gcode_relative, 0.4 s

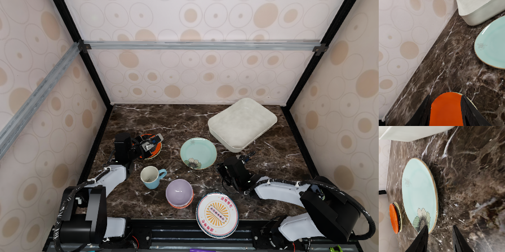R 289 -91 54, 67 34 -66, -44 -53 -72, 32. L 380 215 155, 77 -53 -35, -62 -52 -59, 37. Camera -125 52 874, 63 0 -77, 1 -100 0

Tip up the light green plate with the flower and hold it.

T1 G91 G1 X-10.2 Y24.1 Z0.4 A7.1 B2.7 C-2.9 S31.9
T2 G91 G1 X0.2 Y-29.6 Z-16.6 A9.8 B1.3 C-13.3 S36.1
